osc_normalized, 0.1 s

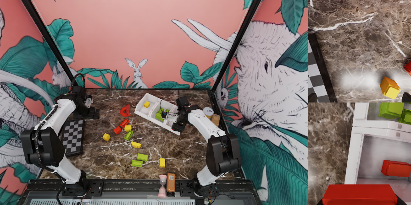R 326 -205 118, 24 16 -96, 92 -36 16, 62. L 358 324 152, 22 1 -98, 3 -100 0, 91. Camera -118 -61 887, 63 -1 -77, 0 -100 1

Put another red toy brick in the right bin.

[0.083, -0.007, 0.024, 0.002, -0.031, -0.022, 0.53, 0.000, 0.000, 0.000, 0.000, 0.000, 0.000, -1.00]
